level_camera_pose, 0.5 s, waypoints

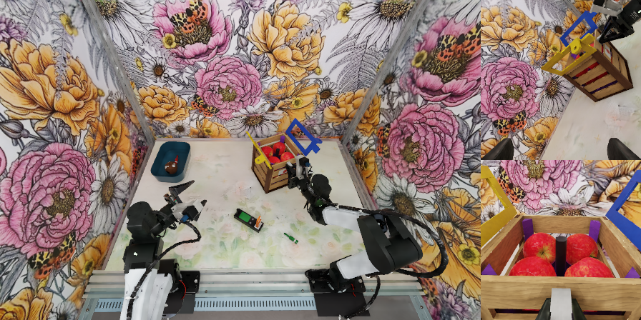R 219 688 543, -39 8 92, 92 0 39, 14. L -135 585 347, 68 4 73, 46 75 -48, 77. Camera 879, 1 77 64, 100 -1 0
R555672386461508592592500539014 L466646337568504573546575452077

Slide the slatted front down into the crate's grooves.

R555675386461506592592500539011
